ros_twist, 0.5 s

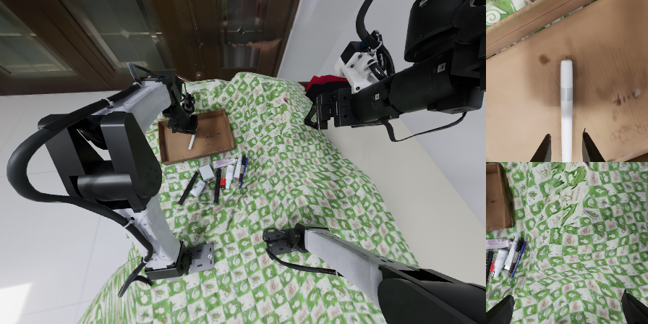R 278 -233 326, 46 1 -89, 0 -100 -1, 92. L 467 150 71, 18 -8 -98, -29 -96 2, 24. Camera 89 17 568, 39 -13 -91, -15 -99 7

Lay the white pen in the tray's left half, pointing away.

right_twist: {linear: {x: 0.000, y: 0.000, z: 0.000}, angular: {x: 0.00, y: 0.00, z: 0.00}}
right_gripper: {position: 0.092}
left_twist: {linear: {x: 0.000, y: 0.000, z: 0.000}, angular: {x: 0.00, y: 0.00, z: 0.00}}
left_gripper: {position: 0.026}
